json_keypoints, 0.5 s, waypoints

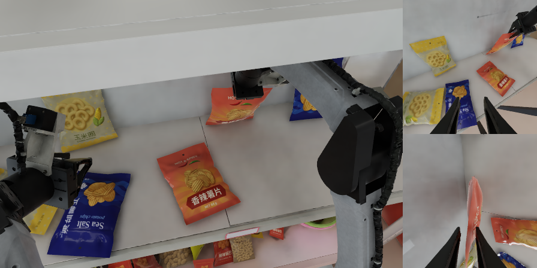R 482 -79 198, 47 0 -88, -88 -3 -47, 27. L 233 265 278, 80 -29 -52, -33 -94 1, 41. Camera -63 69 682, 64 -5 -76, -8 -100 0
{"right": {"points": [426.4, -79.7, 304.5, 503.3, -78.5, 209.3, 461.4, -80.0, 187.3]}, "left": {"points": [136.3, 299.7, 340.7, 222.5, 236.8, 278.0, 242.6, 293.9, 277.6]}}

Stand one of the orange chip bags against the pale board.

{"right": {"points": [441.0, -77.7, 295.5, 533.6, -74.7, 210.4, 468.4, -78.3, 172.8]}, "left": {"points": [136.1, 299.5, 340.5, 222.4, 236.8, 277.8, 242.3, 293.5, 277.3]}}
